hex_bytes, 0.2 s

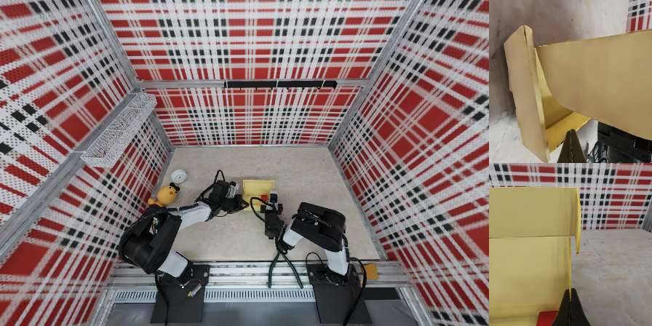R 130 703 370, 11 4 99, 99 -2 -11, 2. L 6 729 330, 78 58 23, 60 -80 -2, 0. Camera 799, 0 77 64, 100 1 0

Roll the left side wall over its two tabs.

7EA7FE80E800800800FFF7E77D6818800800800FFF
